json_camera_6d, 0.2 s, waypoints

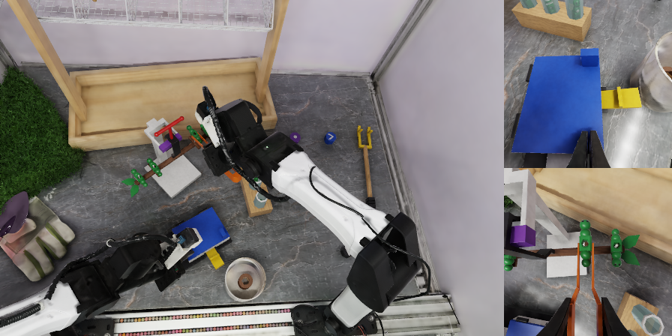R -91 -40 777, -53 -7 85, 75 -51 42, 29. L -150 196 773, 56 -5 83, 53 79 -31, 0. Camera 865, 11 -43 -90
{"right": {"position": [-0.091, -0.040, 0.777], "rotation": [-0.399, -0.858, -0.322, 0.751, -0.508, 0.422], "gripper": 0.029}, "left": {"position": [-0.150, 0.196, 0.773], "rotation": [0.637, -0.614, -0.467, 0.534, 0.788, -0.307], "gripper": 0.000}}

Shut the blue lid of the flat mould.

{"right": {"position": [-0.091, -0.040, 0.777], "rotation": [-0.406, -0.857, -0.318, 0.754, -0.510, 0.413], "gripper": 0.026}, "left": {"position": [-0.154, 0.200, 0.779], "rotation": [0.645, -0.614, -0.454, 0.535, 0.788, -0.306], "gripper": 0.000}}
